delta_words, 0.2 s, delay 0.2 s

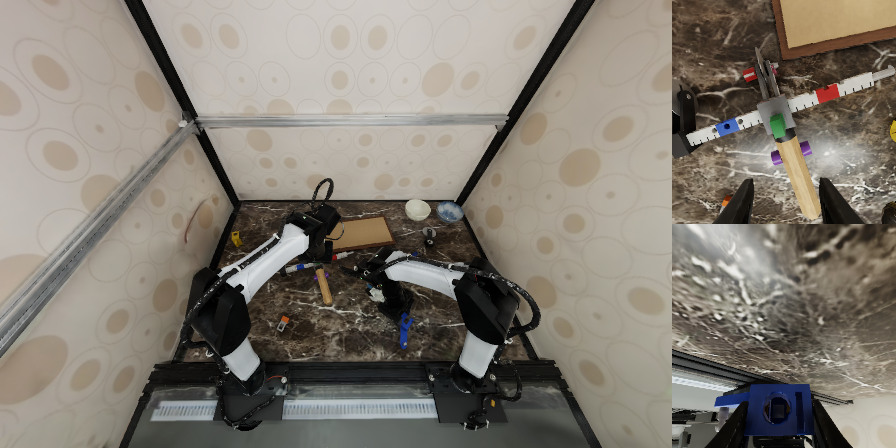R 208 728 210, 35 87 -34, 69 0 72, 40. L -61 641 375, 0 97 24, 100 1 -3, 48. Camera 799, 0 77 63, 100 0 0

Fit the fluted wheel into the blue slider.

R right 69 up 8 away 17 tipnear 1 cw 1 tipright 1 close 40 L right 55 down 20 near 19 tipaway 11 cw 9 tipright 3 open 35
